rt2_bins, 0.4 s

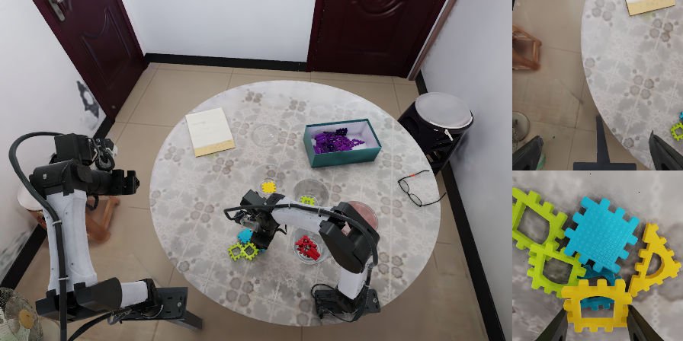R 200 -46 39, -5 15 -99, 89 -44 -11, 50. L 271 356 319, 47 -1 -88, 2 -100 3, 92. Camera -136 -34 980, 56 0 -83, -2 -100 -2

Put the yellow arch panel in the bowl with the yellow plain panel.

0 152 120 152 119 132 121 151 128 128 128 128 128 128 0
